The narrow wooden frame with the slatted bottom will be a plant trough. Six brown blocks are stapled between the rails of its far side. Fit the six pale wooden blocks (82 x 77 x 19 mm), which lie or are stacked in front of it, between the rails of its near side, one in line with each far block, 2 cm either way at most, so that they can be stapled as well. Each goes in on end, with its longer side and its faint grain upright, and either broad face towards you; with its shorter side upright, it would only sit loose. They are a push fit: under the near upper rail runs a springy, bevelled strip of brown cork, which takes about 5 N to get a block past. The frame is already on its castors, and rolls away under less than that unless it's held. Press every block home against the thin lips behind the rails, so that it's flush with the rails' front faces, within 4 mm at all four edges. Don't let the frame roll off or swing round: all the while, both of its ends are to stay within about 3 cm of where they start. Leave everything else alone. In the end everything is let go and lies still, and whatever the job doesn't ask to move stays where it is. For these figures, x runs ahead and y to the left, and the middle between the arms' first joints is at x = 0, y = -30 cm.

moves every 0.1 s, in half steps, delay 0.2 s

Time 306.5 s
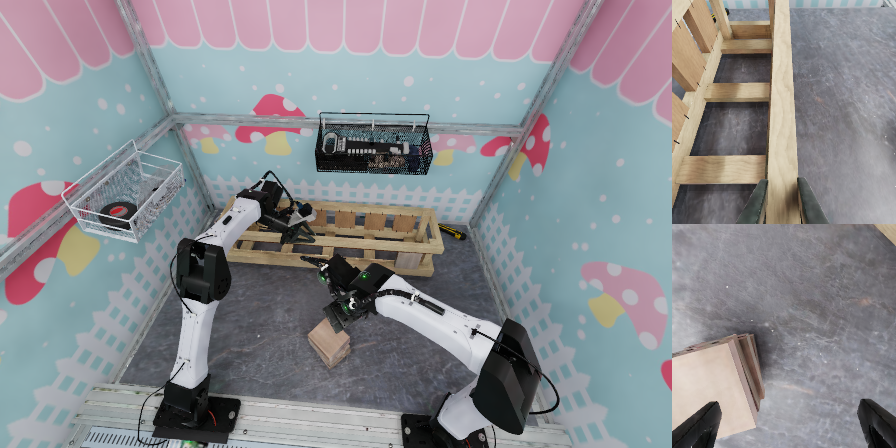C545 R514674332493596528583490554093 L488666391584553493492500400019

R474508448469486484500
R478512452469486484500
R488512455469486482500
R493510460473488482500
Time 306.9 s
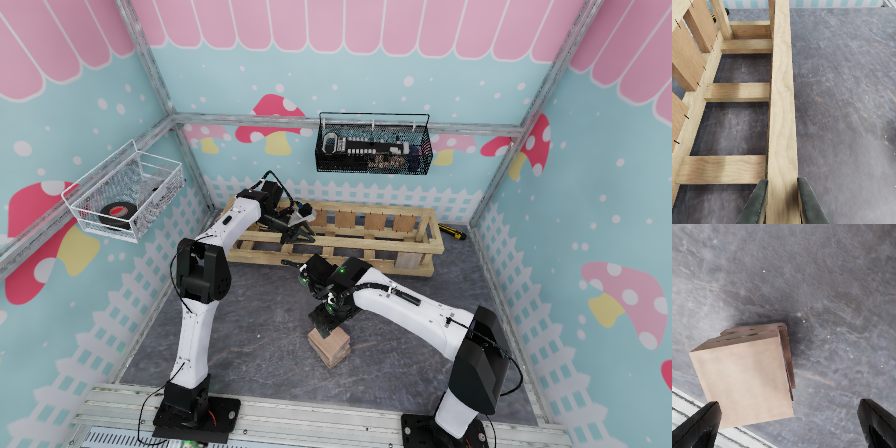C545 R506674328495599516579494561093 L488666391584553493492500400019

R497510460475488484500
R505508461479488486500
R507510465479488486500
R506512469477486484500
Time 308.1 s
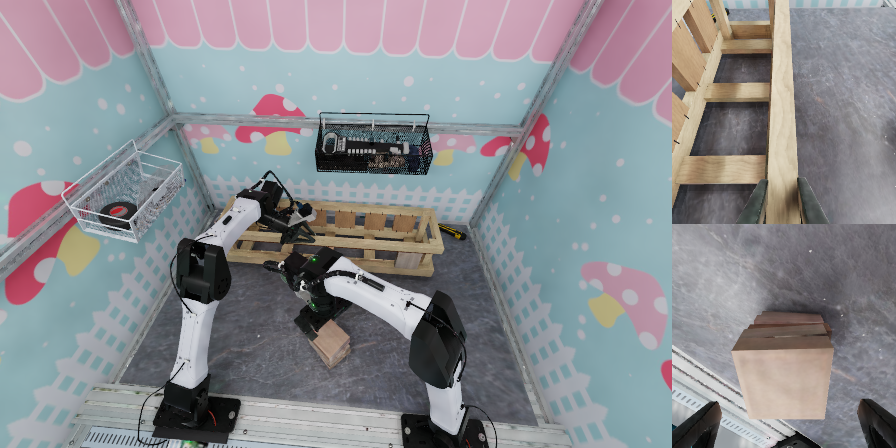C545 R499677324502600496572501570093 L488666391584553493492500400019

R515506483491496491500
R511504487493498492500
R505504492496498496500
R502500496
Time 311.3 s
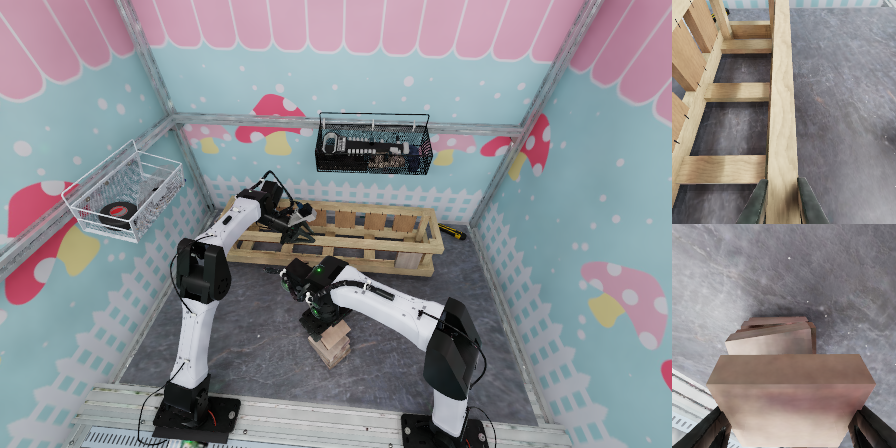C545 R502676325502599511576492564077 L488666391584553493492500400019

R528454576560524527490
R530452582562524529490
R535454590562526529490
R539454593564526529490
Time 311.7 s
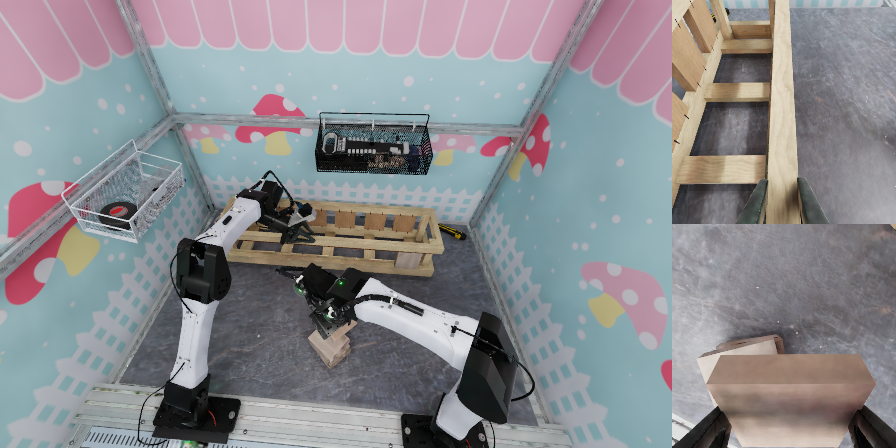C545 R507674330495594533581485557077 L488666391584553493492500400019

R538454595565524531490
R540454595567524531490
R540450597569524531490
R540444599569524533490
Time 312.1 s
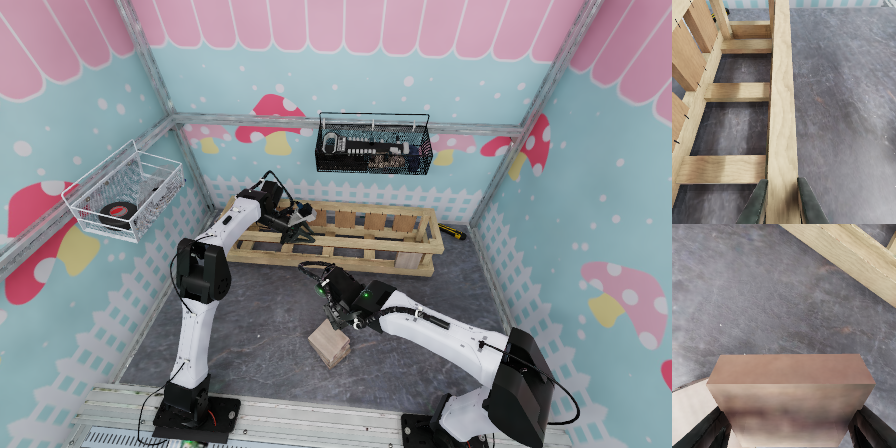C545 R514674339491584553588481544077 L488666391584553493492500400019

R540440599571524533490
R542436599573524534490
R542434595575524534490
R543428593577524536490
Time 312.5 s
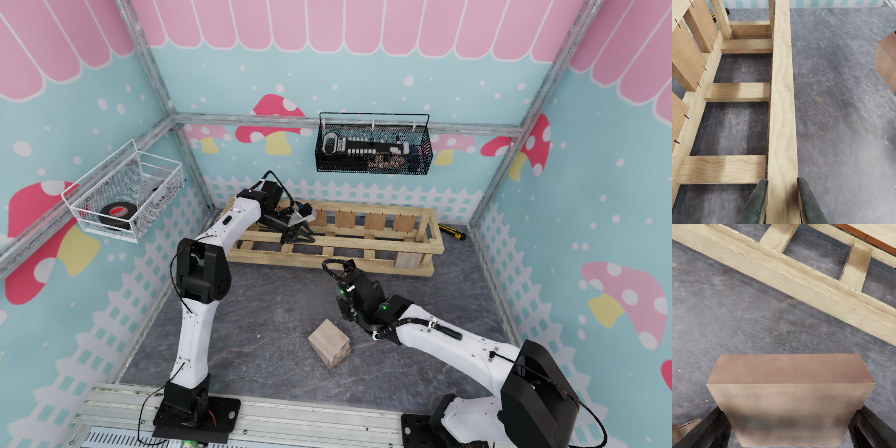C545 R522676349490569572593481531077 L488666391584553493492500400019

R543422589577524536490
R543420585579526536490
R542438575573526532490
R545452565566526529490
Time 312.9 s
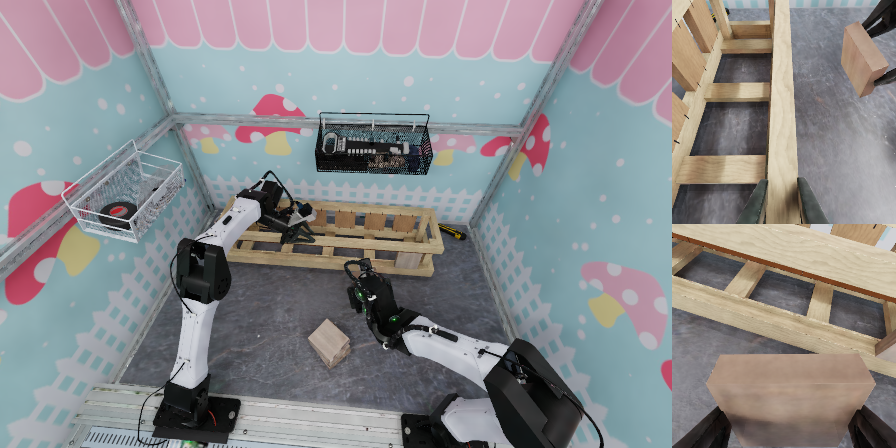C545 R530677360491548587597485518077 L488666391584553493492500400019

R536442547554520524490
R531438542552520524490
R527438536550518522490
R531456532546518521490
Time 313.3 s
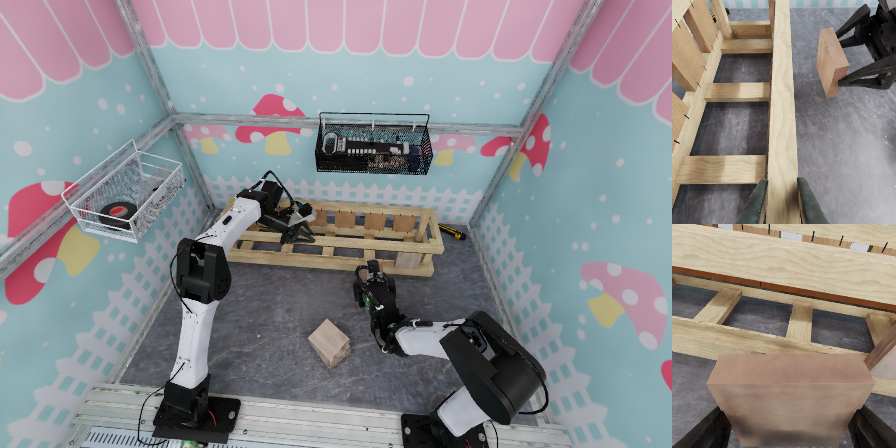C545 R534681368496532595599488508077 L488666391584553493492500400019

R532462520535516515490
R527452518535516515490
R523446516535514517490
R523456518531514516490
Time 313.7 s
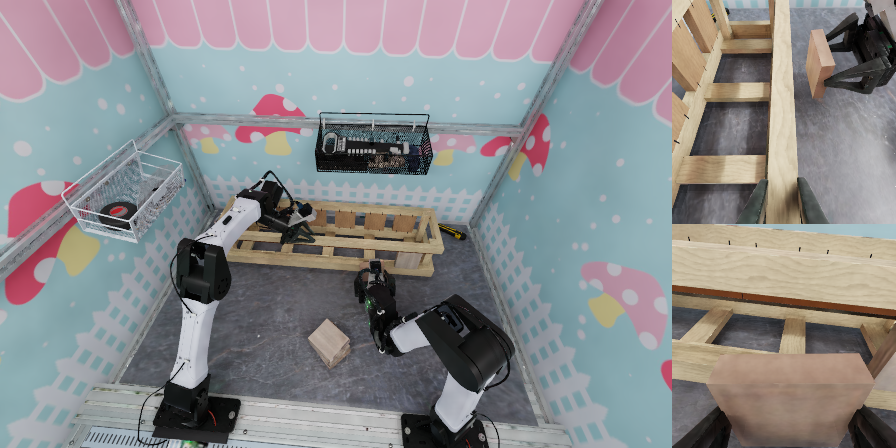C545 R536683372500521598600491502077 L488666391584553493492500400019

R523460518529514514490
R523458518529514514490
R521454518529514514490
R519452517529512514490
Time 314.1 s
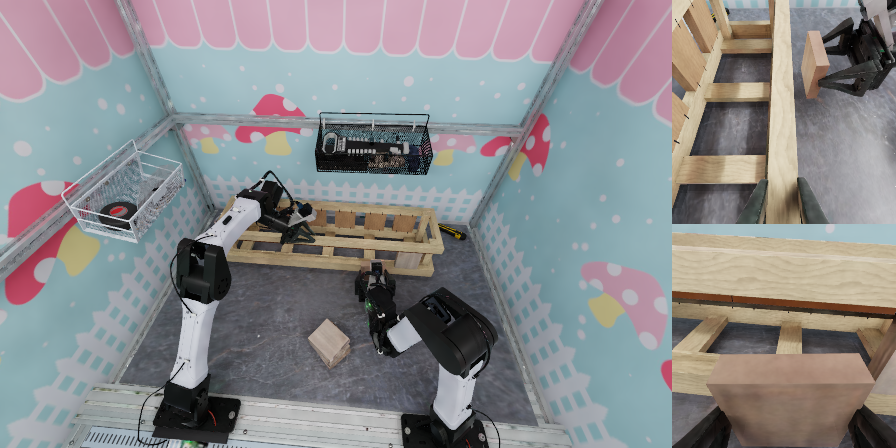C545 R537684373502516599600493499077 L488666391584553493492500400019

R519448513527510514490
R519446511523510512490
R519448507521508512490
R517450507519508511490
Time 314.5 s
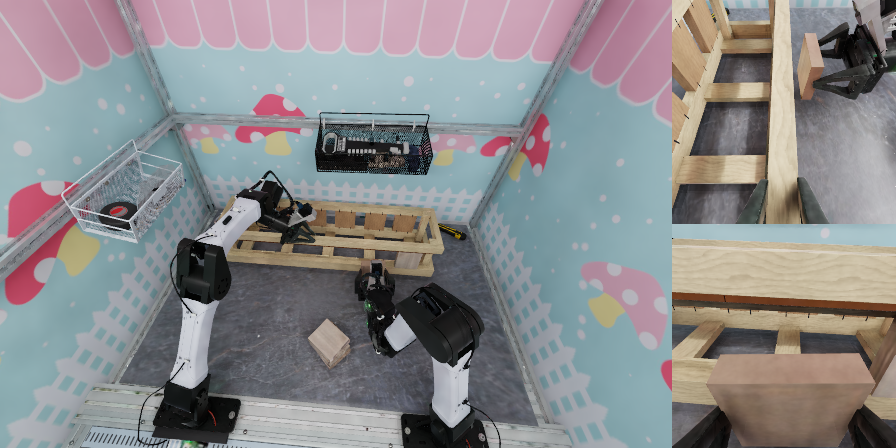C545 R537685375503512599600494497077 L488666391584553493492500400019

R516452505519508511490
R516452505519508511490
R514456505517508509490
R510462503515506507490
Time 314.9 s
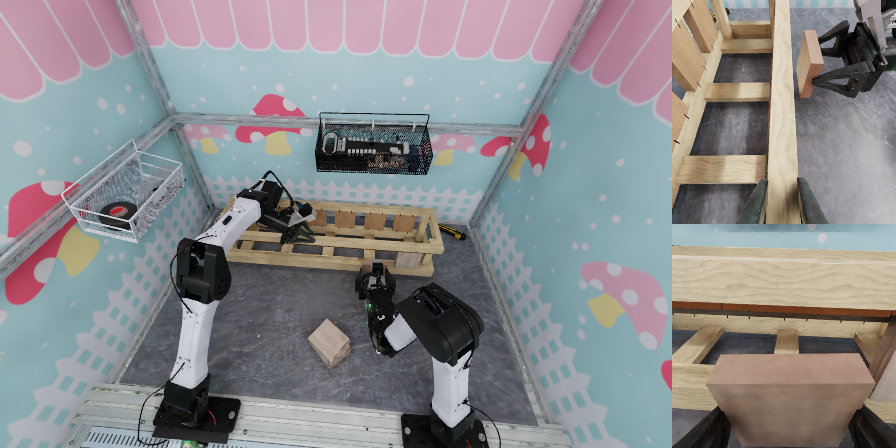C545 R538684375504510599600495496077 L488666391584553493492500400019

R504472502510502505490
R500480500506500504490
R500488500
R500494500
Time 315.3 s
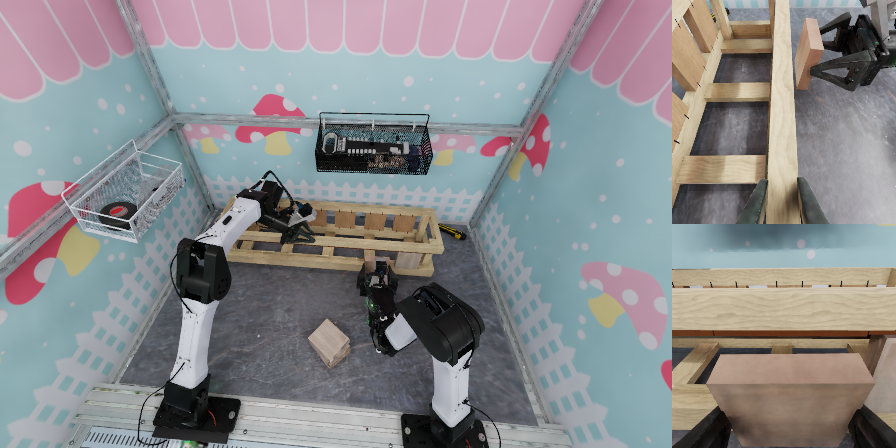C545 R539680376507504600600498493077 L488666391584553493492500400019

hold
R498504500
R498504500
R498504500
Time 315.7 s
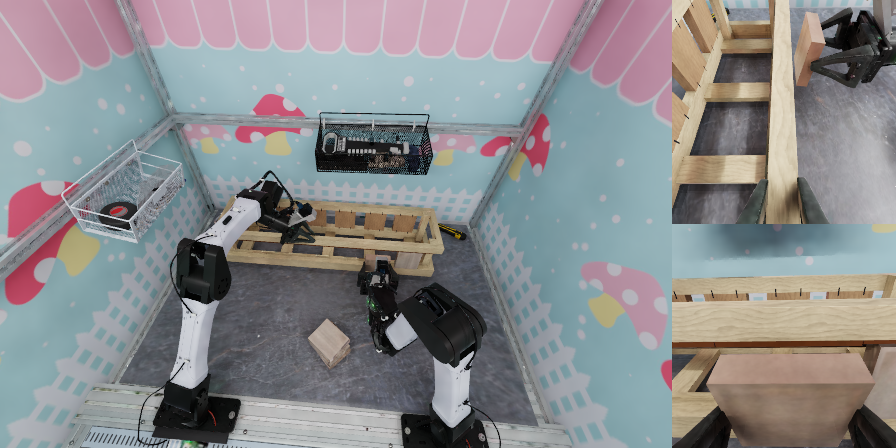C545 R540678376507503600600499493077 L488666391584553493492500400019

R498504500
R498504500
R498504500
R498504500
R498504500
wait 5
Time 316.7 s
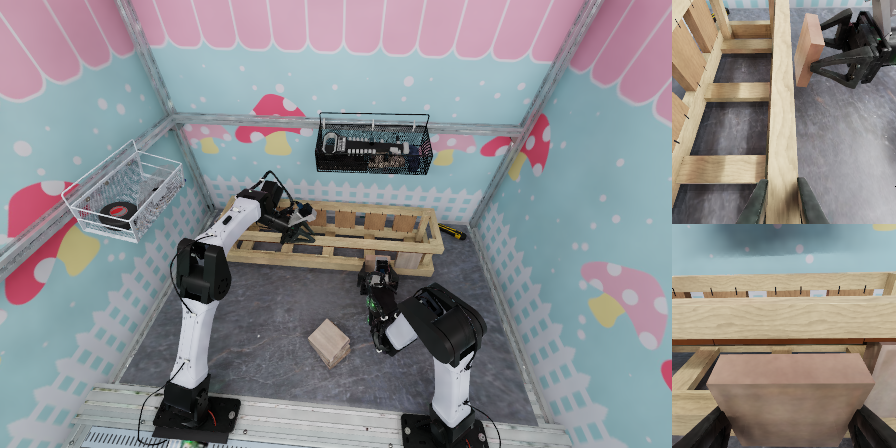C545 R540679376507504600600499493077 L488666391584553493492500400019

R499500512506500502490
R498498524510500501490
R500502532508500501490
R500514532
R502520524
R500526520
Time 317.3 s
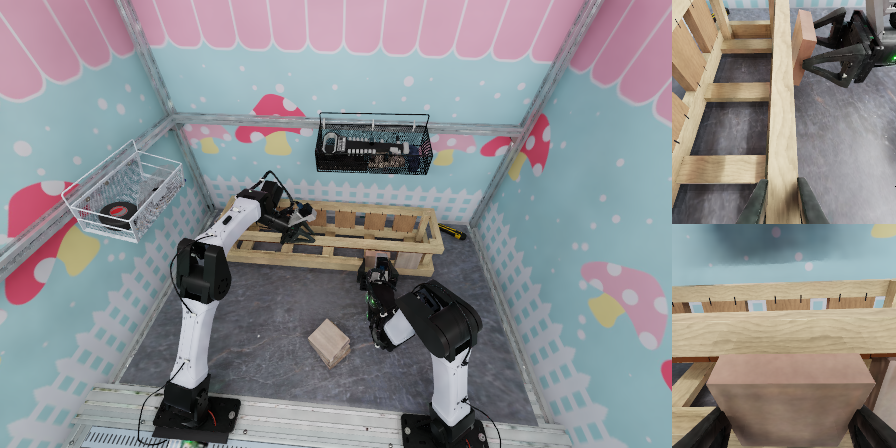C545 R540677380508500600600501492077 L488666391584553493492500400019

R499542512494500496490
R499552508490500495490
R500554504481500493490
R502554504475500494490
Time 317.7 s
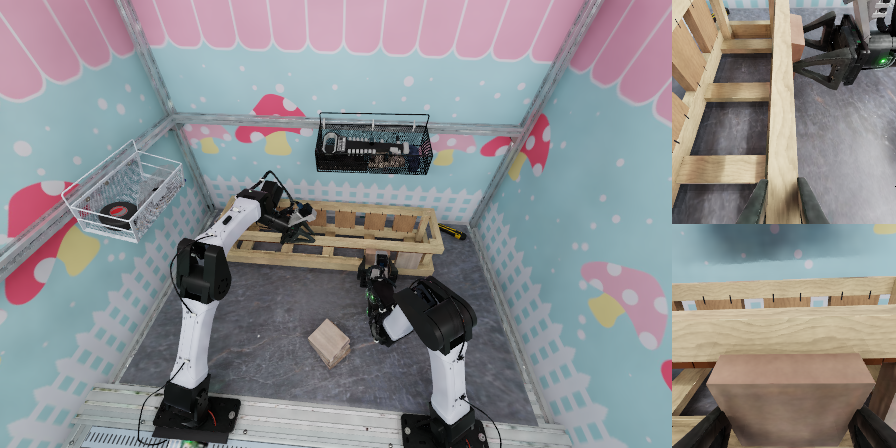C545 R540679383508500600600500492077 L488666391584553493492500400019

R502548504472500496490
R504548502465500495490
R504548502463500495490
R504548502463498495490
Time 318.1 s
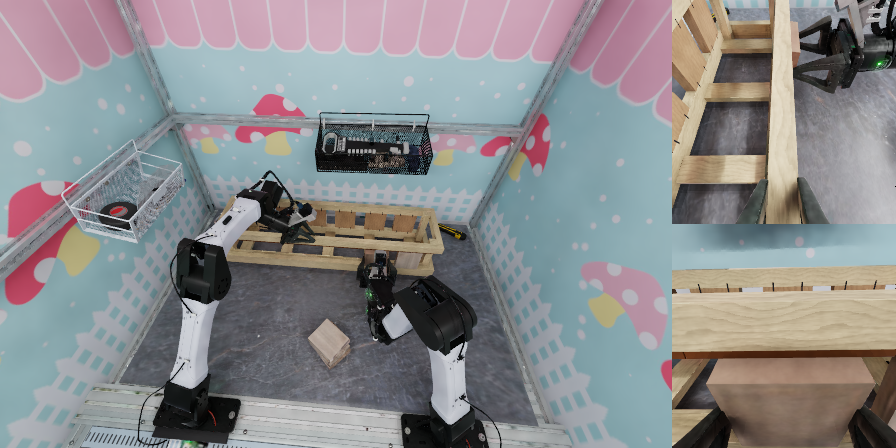C545 R540681384508506599600499492077 L488666391584553493492500400019

R504540506468498497490
R503532508472498498490
R503518512482498499490
R501504516492498501490
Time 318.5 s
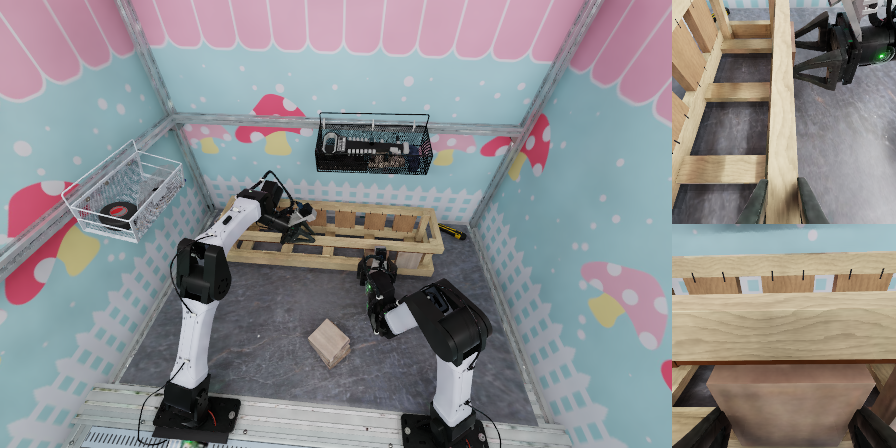C545 R540681385508516598600499492077 L489666391584553493492500400019

R501502516
R503502516500500502490
R503502514
R503502512
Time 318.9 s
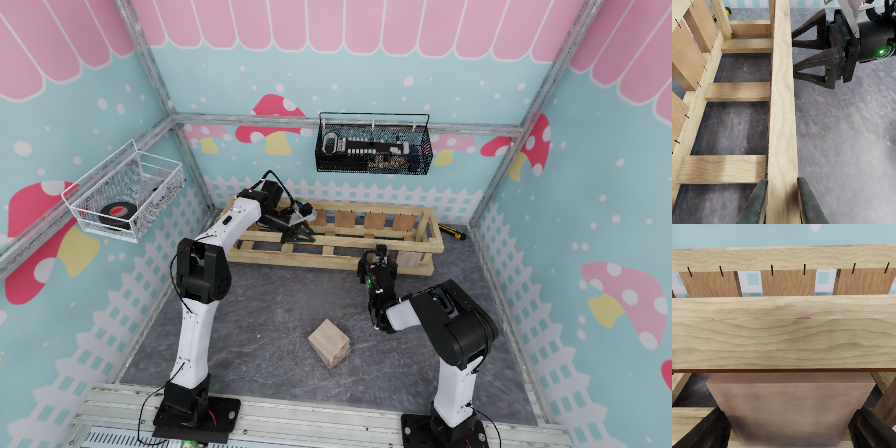C545 R540681386507520598600499493077 L489666391584554494493500400019

R503502512
R503502510
R503502510
R501502510
R501502508
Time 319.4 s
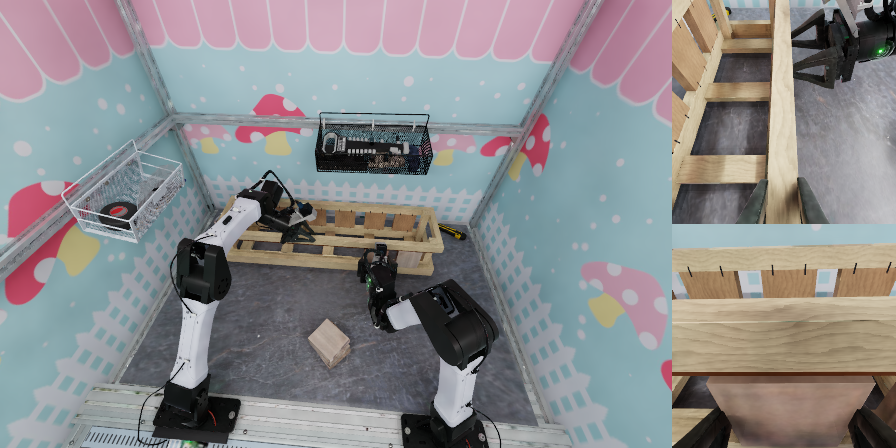C545 R540681387507520598600499493077 L489666391584554494493500400019

R500502504
L500500496
L500500494
L500500494
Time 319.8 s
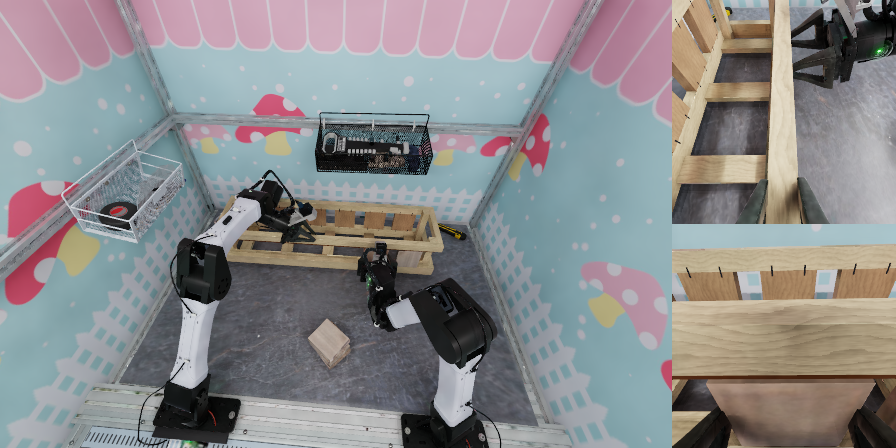C545 R540681388507519598600499493077 L489666392584554494493501400019

L500502494
L500500494
L500500494
R498504500500500500490 L500500494
R498504500500500500518 L500502494
R498504500498500500518 L500500494
R498504500498500500516 L500500494
R497510492
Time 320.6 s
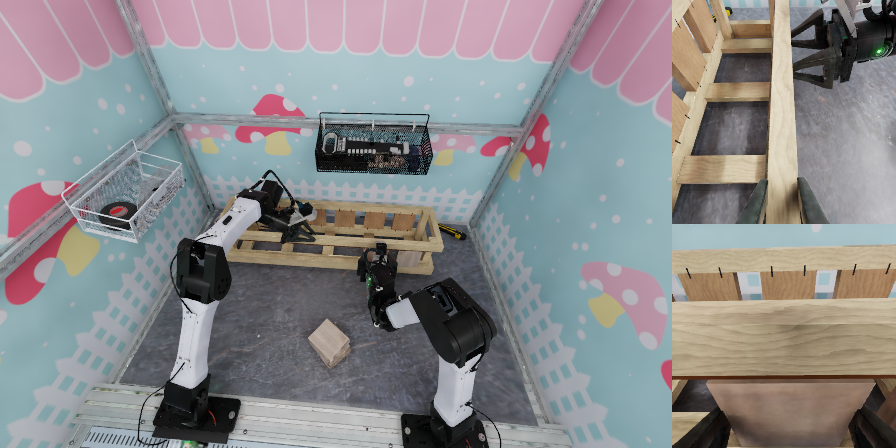C545 R540681388507519598600500493085 L489666391584554494493501400019

R497514488496498496500
R497514488496498496500
R501512482
R502508476496502498500
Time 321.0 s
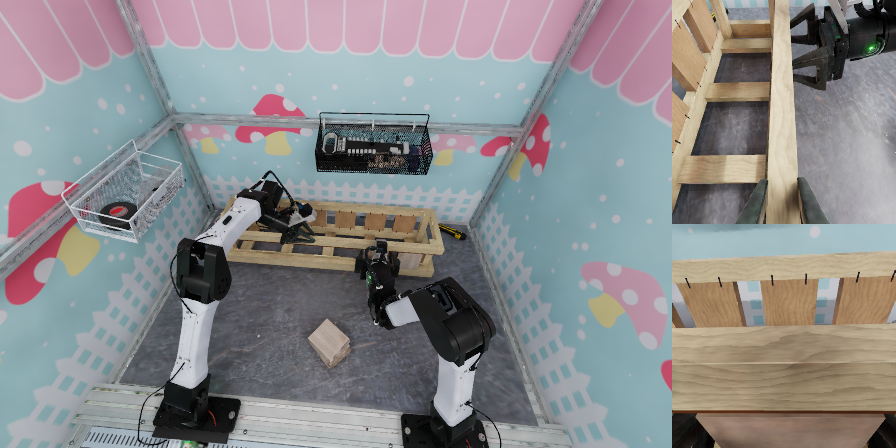C545 R540680389507518598600501493093 L488666391584554493491501400019

R501514462494500496500
R496514450490498495500
R492514442477492490500
R492512446467488487500
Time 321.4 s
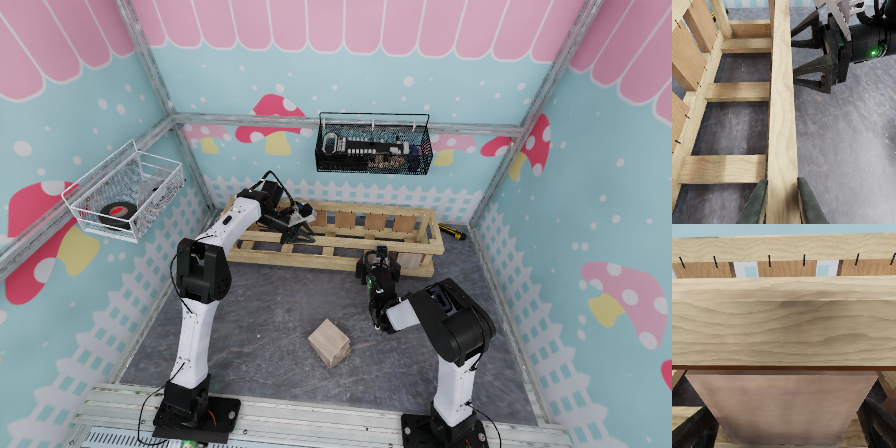C545 R541685385507522597600499493093 L488666391584554493491501400019

R490506443459486483500
R485516435450482480500
R476522422444478476500
R469520416440476477500
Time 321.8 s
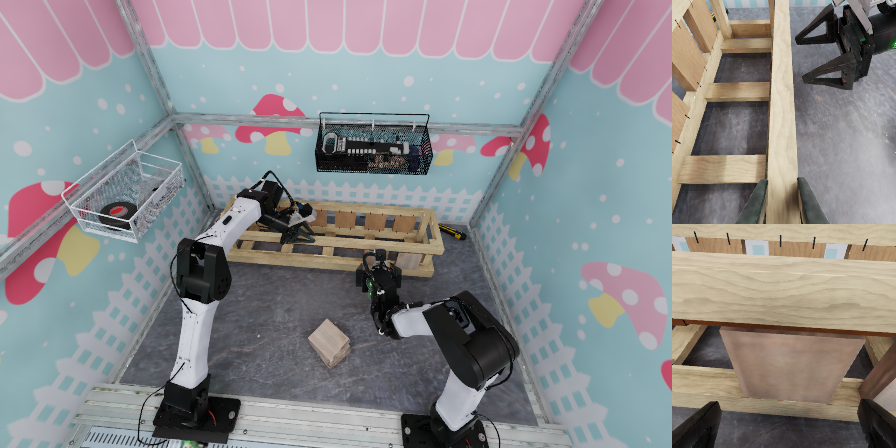C545 R540683378503533594600493499093 L488666391584554493491501400019

R465514414442476478500
R465510410444478478500
R465512406446480478500
R464510402446480478500
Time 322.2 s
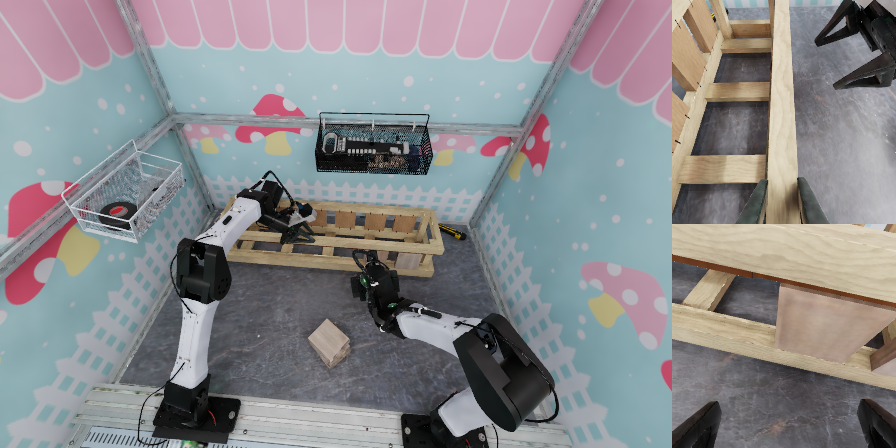C545 R534683368496554584598486513093 L488666391584554493491501400019

R464506402448480478500
R466500402450482480500
R464496400450482480500
R464498400450482478500
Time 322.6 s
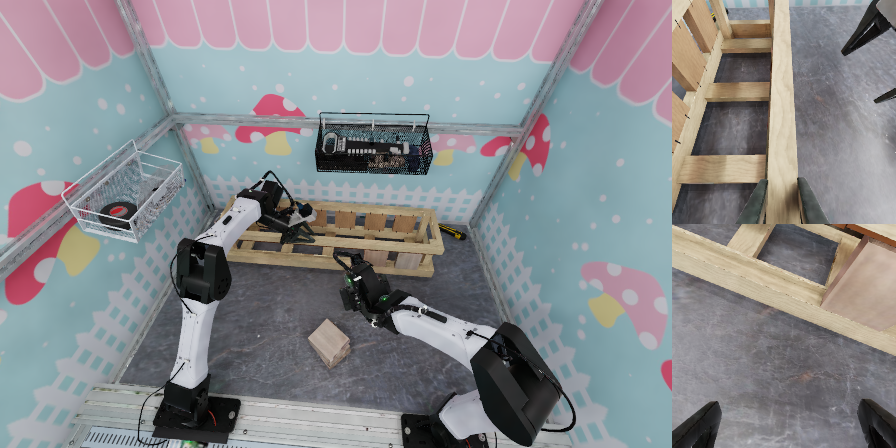C545 R525682356492572569594483528093 L488666391584554493491501400019

R464502402450480478500
R468512400448480474500
R472516402446480474500
R472512404448480474500
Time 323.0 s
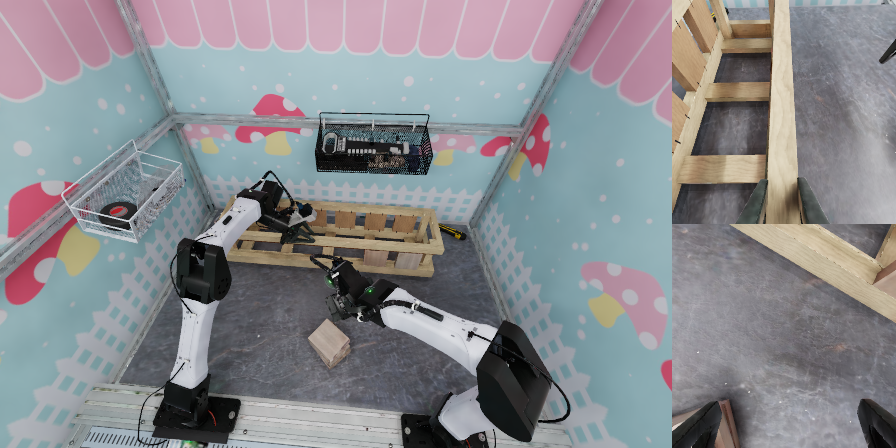C545 R515679345490584553589484542093 L488666391584554493491501400019

R477508410448478476500
R481508413450478476500
R497506432460484479500
R497506438464484479500
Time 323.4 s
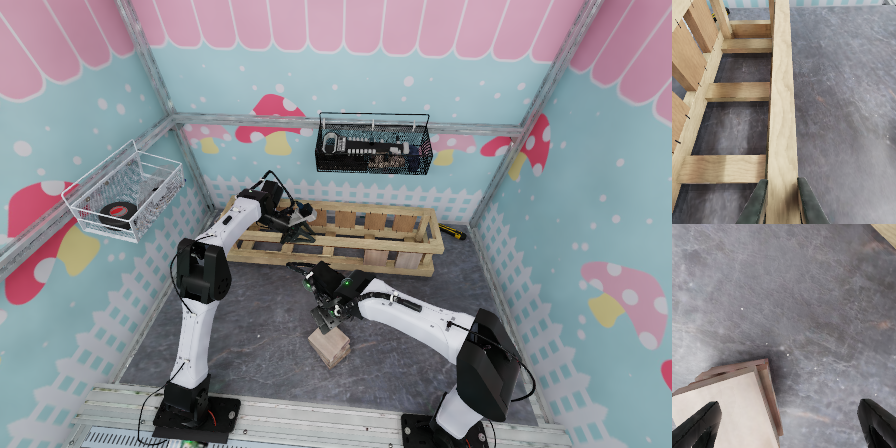C545 R506680335492594532583488555093 L489666391584554494492501400019

R498504446466484481500
R492500452469482482500
R495502456471482482500
R501502460471482482500
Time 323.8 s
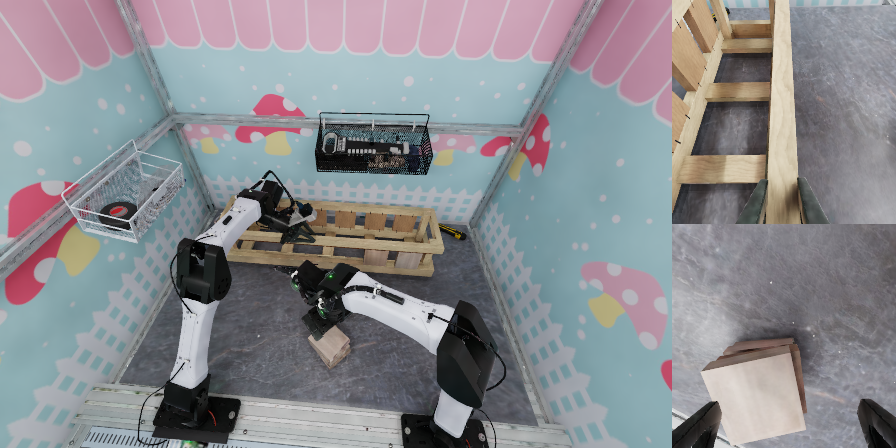C545 R502680329496598517579492561093 L489666391584554494492501400019

R503504462473482484500
R507504465475484484500
R507504467475484484500
R506506469473484484500
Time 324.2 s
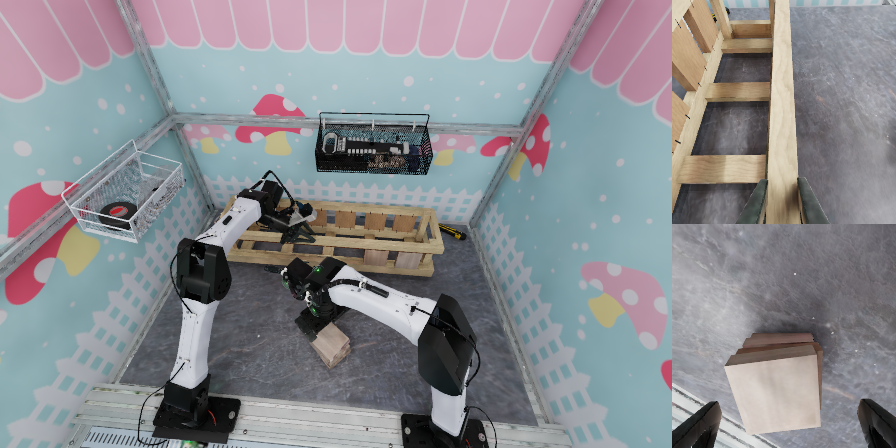C545 R498681327499600507574496567093 L489666391584554494492501400019

R506508471471482482500
R514506473475486484500
R520500474481490485500
R524496474485492489500
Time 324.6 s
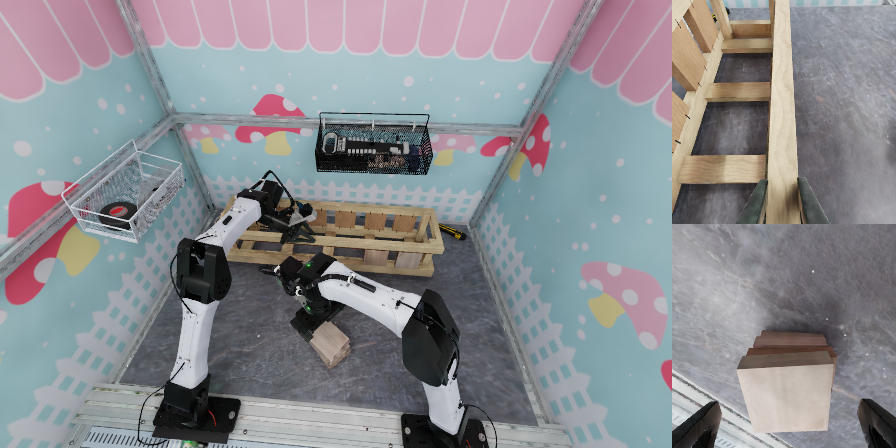C545 R496683326502600499571500571093 L489666391584554494492501400019

R522492476489494491500
R519494481491494491500
R519494481491494491500
R517494485493496492500
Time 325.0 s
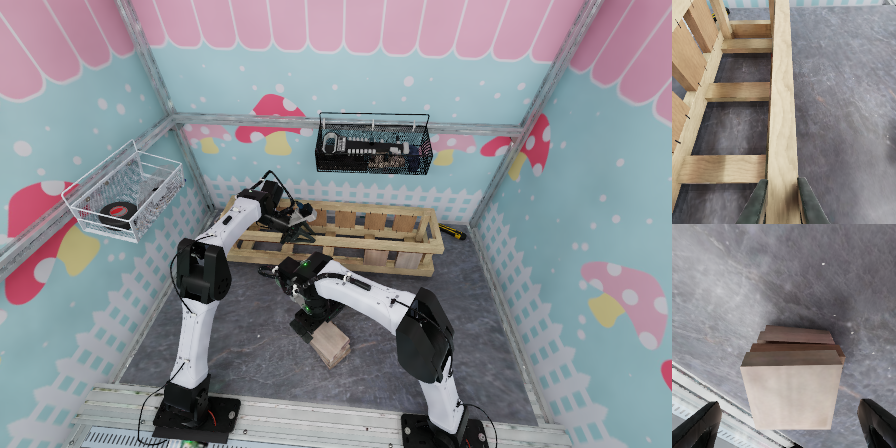C545 R496683325504600495569501572093 L489666391584554494492501400019

R513498489494498494500
R510500493
R506500496
hold
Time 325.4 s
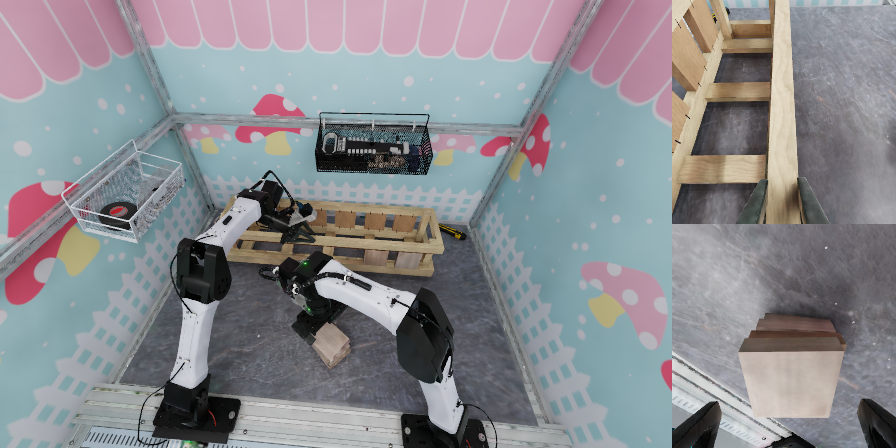C545 R498682323507599492568501574093 L489666391584554494492501400019

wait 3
R498516504500500498500
R498530506496500494500
R498542506495500490500
R498544504493500490500
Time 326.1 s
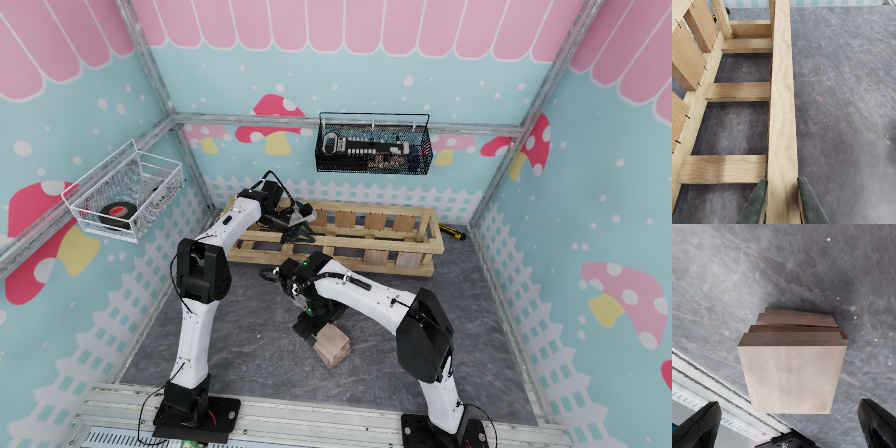C545 R499683323508599491567502574093 L489666391584554494492501400019

R498538504495500492500
R498532504498500494500
R496526506
R496522506500500498500
